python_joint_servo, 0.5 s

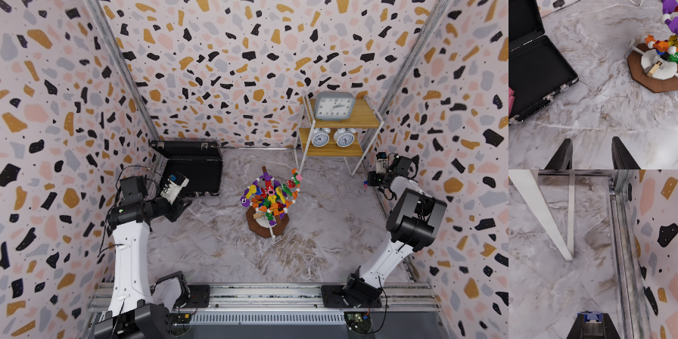R joints -29 113 79 -15 -15 -21, 472 -509 104, 69 -7 -72, -4 -100 6, 12. L joints 20 58 59 -58 39 45, 257 288 237, 62 -45 -64, -60 -80 -1, 34. Camera -129 62 879, 64 -2 -77, 0 -100 2
right.servo_j([-0.500, 1.964, 1.374, -0.261, -0.267, -0.367])
right.gripper.move(0.012)
left.servo_j([0.349, 1.021, 1.038, -1.010, 0.676, 0.787])
left.gripper.move(0.034)

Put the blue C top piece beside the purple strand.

right.servo_j([-0.500, 1.956, 1.390, -0.271, -0.268, -0.366])
right.gripper.move(0.000)
left.gripper.move(0.035)
